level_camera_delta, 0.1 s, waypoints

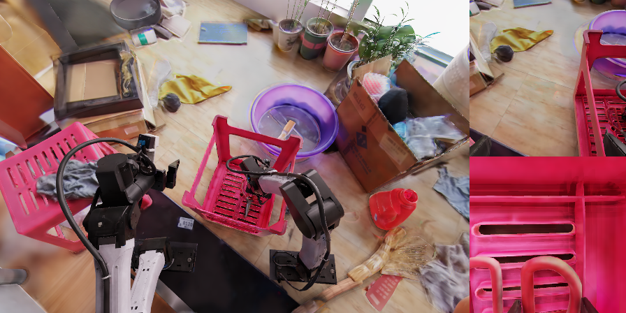R 125 955 307, 13 97 22, 96 -6 -28, 44. L -194 617 284, 23 54 81, 96 -1 -27, 91. Camera 1001, 2 90 43, 100 -2 0

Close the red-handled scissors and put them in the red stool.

R502500500500499499456 L500499500500499500501
